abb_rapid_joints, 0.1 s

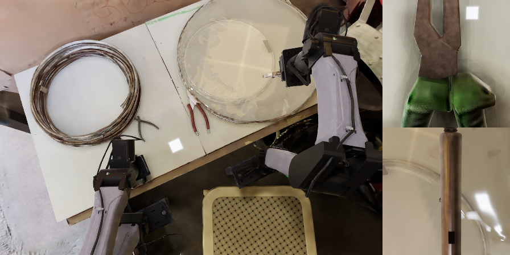R joints -35 77 69 -65 1 72, 232 -386 156, 22 -16 -96, -93 26 -25, 13. L joints -23 65 30 -45 -6 -22, 175 180 17, 18 4 -98, 0 -100 -4, 61. Camera 70 10 796, 19 -9 -98, -42 -91 0
T_ROB_R: MoveAbsJ [-34.6,77.0,68.6,-65.2,0.9,72.0], vmax, fine, tool0;
T_ROB_R: g_MoveTo 12.8;
T_ROB_L: MoveAbsJ [-23.1,65.5,29.7,-44.8,-5.6,-22.2], vmax, fine, tool0;
T_ROB_L: g_MoveTo 60.5;

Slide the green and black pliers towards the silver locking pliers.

T_ROB_R: MoveAbsJ [-24.9,78.1,68.3,-67.8,2.3,73.6], vmax, fine, tool0;
T_ROB_R: g_MoveTo 0.0;
T_ROB_L: MoveAbsJ [-22.8,70.0,32.4,-43.5,-3.2,-22.4], vmax, fine, tool0;
T_ROB_L: g_MoveTo 19.2;
